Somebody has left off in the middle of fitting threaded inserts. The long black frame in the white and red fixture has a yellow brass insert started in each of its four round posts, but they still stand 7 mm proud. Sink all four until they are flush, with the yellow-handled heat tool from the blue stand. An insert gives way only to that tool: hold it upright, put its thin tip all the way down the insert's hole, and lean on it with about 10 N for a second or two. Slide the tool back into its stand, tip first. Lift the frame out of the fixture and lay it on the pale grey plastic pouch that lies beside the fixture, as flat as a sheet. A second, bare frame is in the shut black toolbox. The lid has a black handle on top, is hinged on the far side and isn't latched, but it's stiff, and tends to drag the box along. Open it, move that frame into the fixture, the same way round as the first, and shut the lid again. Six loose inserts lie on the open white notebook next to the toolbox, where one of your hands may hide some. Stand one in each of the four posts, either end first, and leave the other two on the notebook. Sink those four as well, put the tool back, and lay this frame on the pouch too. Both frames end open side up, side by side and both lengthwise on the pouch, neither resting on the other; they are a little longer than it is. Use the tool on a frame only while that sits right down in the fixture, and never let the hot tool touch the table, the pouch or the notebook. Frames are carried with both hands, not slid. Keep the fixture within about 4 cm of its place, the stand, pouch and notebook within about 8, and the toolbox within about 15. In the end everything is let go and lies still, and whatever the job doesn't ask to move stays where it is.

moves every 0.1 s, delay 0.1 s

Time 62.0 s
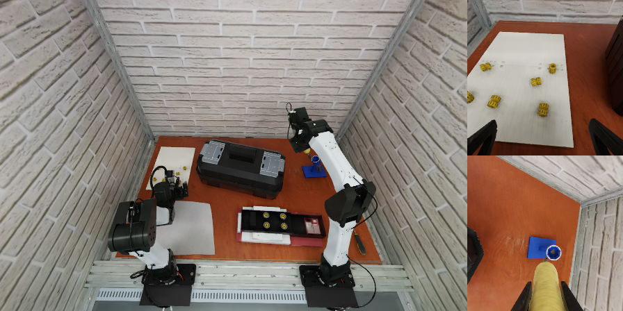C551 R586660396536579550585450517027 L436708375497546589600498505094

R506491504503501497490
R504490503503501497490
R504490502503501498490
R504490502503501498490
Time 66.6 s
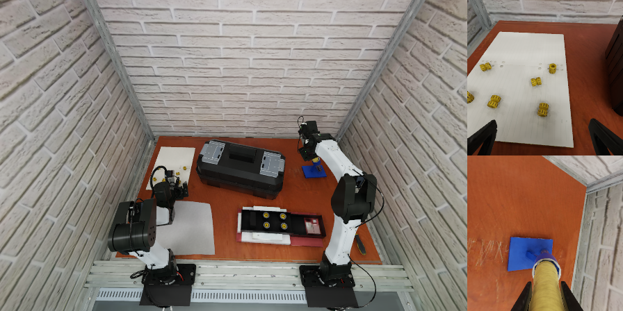C551 R605684401541580543584449516027 L436708375497546589600498505094

R502506499
R501504498
R500504498
R500504498
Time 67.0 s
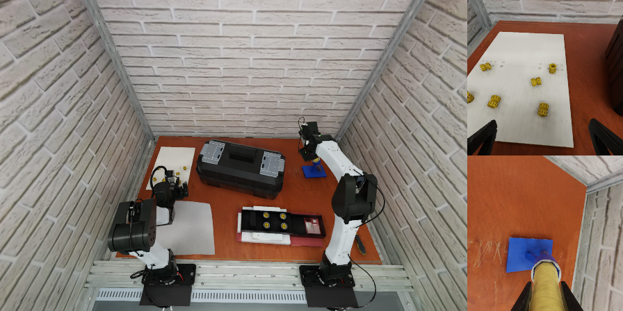C551 R606684401541580544584448516027 L436708375497546589600498505094

R500504498
R500504498
R500504498
R501503499
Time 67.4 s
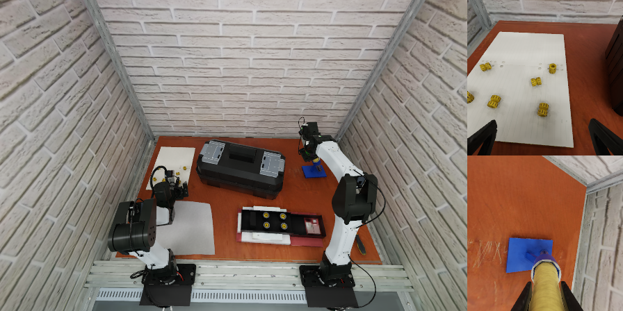C551 R606684401541580545584448516027 L436708375497546589600498505094

R501503499
R501503499
R500503499
R500503499
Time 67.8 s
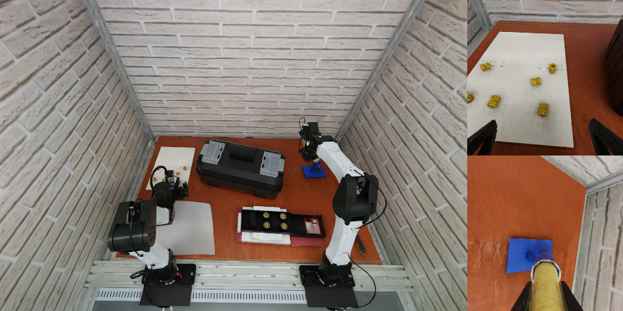C551 R606684401540580545584449515027 L436708375497546589600498505094

R501503499499500500504 L508499494498500500500
R501503499 L517497487496501500500
R500503499499500500514 L527495478493501500500
R500503499499500500514 L531495472491500500500
R500502499499500500510 L522502475490498500500
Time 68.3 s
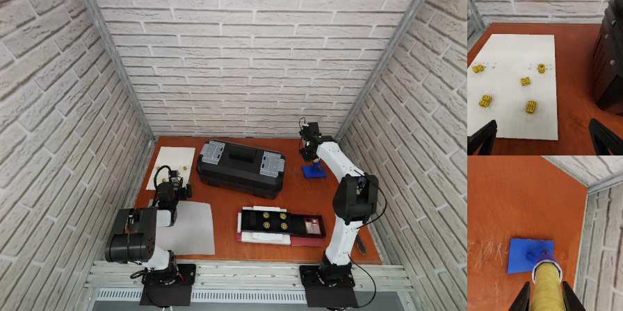C551 R606685401539581544585450516039 L445703371501547589600499500094

R498497500500500499519 L520509471488497500500
R497495500500500499519 L520514468485496500500
R497495500501500499510 L519511469487497500500
R491483496503499499500 L522507469487497501500
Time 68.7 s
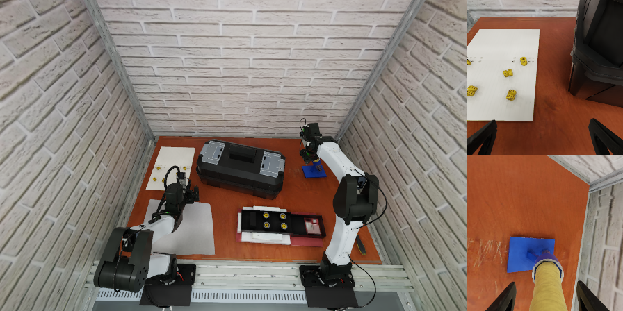C551 R606686401539581544585450516057 L455702364503553585600498497094

R484472493505499499500 L521507468486496501500
R483468491506499499500 L519505472488496501500
R479458487508499499506 L520500475489495501500
R480454483509500498506 L521497476489494502500
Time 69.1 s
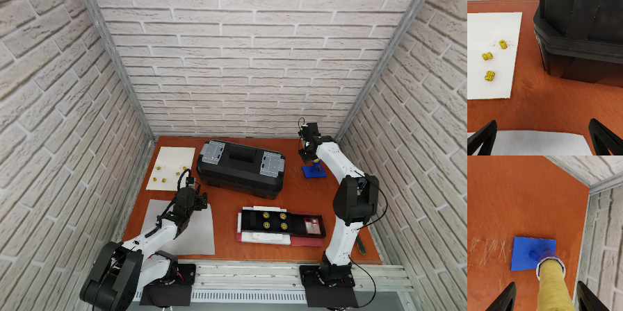C551 R602682400538580547585450517060 L464703356504562579600499495094

R485460483508502498500 L517497480491495502500
R491474473506503501500 L517496479491494502500
R496488463503505505500 L518496478490494502500
R499494464502505505500 L518496480491495502500
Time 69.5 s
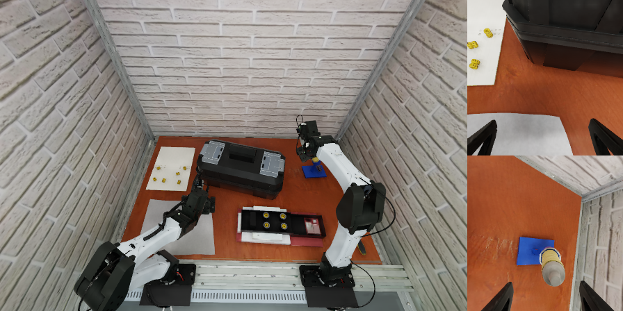C551 R599675395537578551585449515063 L472701350505567574600499494094

R499494465504505508493 L520496481491495502493
R499498465504505509493 L520499479490494503493
R499501465504505509500 L521498480490494504500
R500501466505505510495 L524496481491495504490
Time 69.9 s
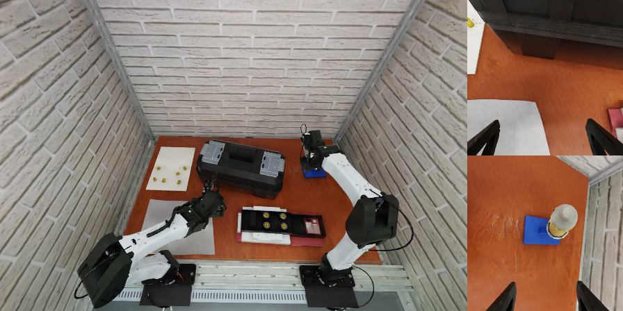C551 R599678382535581548588455513057 L484699345506573568600498492087

R500501466506505511495 L523496483491494504490
R501503464505505511500 L523496483491495504495
R502503464505505512494 L522496484491495504491
R501504465505505512494 L521496485492495504491
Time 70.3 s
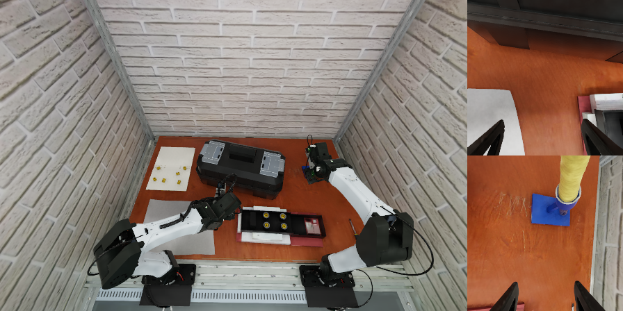C551 R600682368529584546592463510051 L496697340507579561600498492076

R501506464505505512500 L521497486492496505495
R500502475505504509500 L512499489493496505500
R500502475505504509494 L511499490493497505492
R500504473504504510494 L513498489493497504492
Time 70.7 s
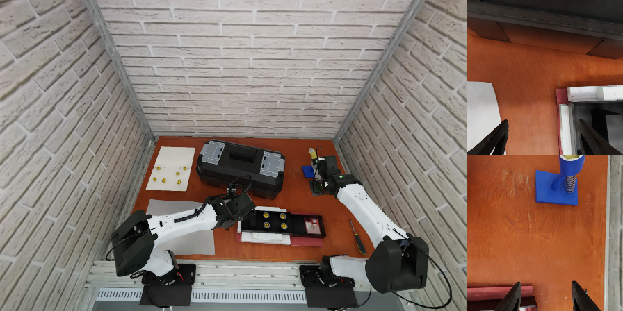C551 R601686356523586546596472505046 L505696337505583556600498493068

R502509464503505511500 L521498487492499504495
R501505471503504509500 L516499488493499503500
R500505471503504509494 L514500488492499504492
R499508468501503510494 L514500487492499505492
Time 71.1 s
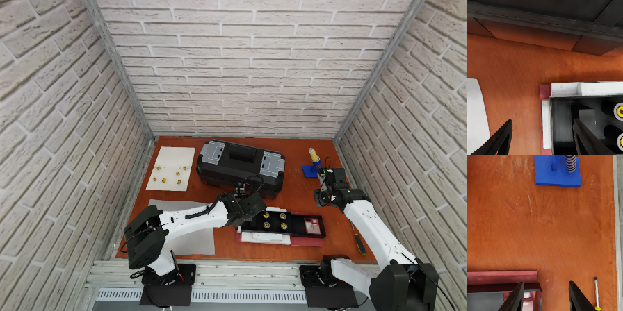C551 R603690346518586547598480501041 L513694335506585552600498493060

R501513460500504511500 L521499486491499505495
R500509468500503508500 L514500488493499504500
R498510468500502508494 L510502488493499505493
R498510469499501508494 L506504488493499505494
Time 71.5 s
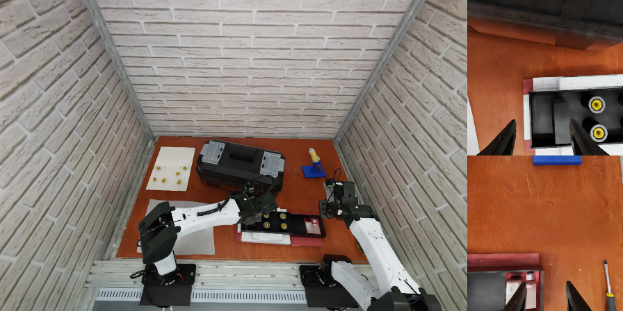C551 R605693336512587548599488496035 L522693332507588547600497492052

R499512467499502509500 L510504489493499505500
R499510470498500508500 L509505490494499505500
R495507478498498506500 L503504491495499505500
R494510485498497504500 L498508493496499505500
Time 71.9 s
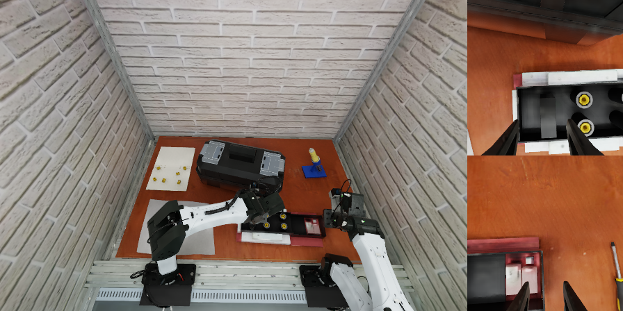C551 R606697327508587548599496490031 L527693331506590543600497492048

R494511491499496503500 L495510494497499505500
R495512493499497502500 L495512495497499505500
R497509496 L496513495497499505500
R498506499 L496513495498499504500
